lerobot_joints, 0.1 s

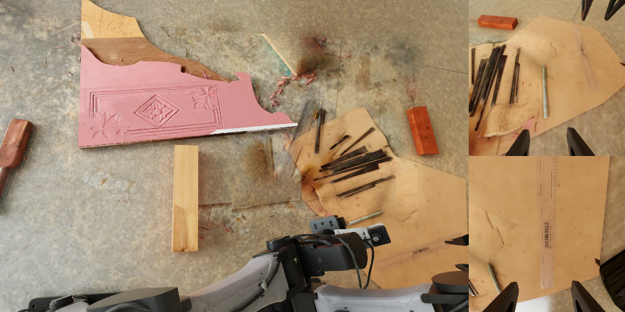R joints -79 125 115 -81 0 -2, 82 -643 116, 0 2 -100, -98 -21 -1, 55. L joints -77 125 90 3 0 -1, 140 -367 123, 19 -83 -53, -97 -23 0, 39. Camera 152 -24 712, 28 -14 -95, -4 -99 14
{"right_j1.pos": -79.3, "right_j2.pos": 124.9, "right_j3.pos": 115.4, "right_j4.pos": -80.8, "right_j5.pos": 0.3, "right_j6.pos": -1.5, "right_grip.pos": 60, "left_j1.pos": -77.0, "left_j2.pos": 125.0, "left_j3.pos": 90.3, "left_j4.pos": 3.4, "left_j5.pos": -0.2, "left_j6.pos": -0.8, "left_grip.pos": 43}

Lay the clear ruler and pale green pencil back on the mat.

{"right_j1.pos": -79.2, "right_j2.pos": 124.1, "right_j3.pos": 115.9, "right_j4.pos": -81.4, "right_j5.pos": 0.6, "right_j6.pos": -1.5, "right_grip.pos": 60, "left_j1.pos": -76.9, "left_j2.pos": 124.3, "left_j3.pos": 90.4, "left_j4.pos": 3.7, "left_j5.pos": -0.2, "left_j6.pos": -0.6, "left_grip.pos": 43}
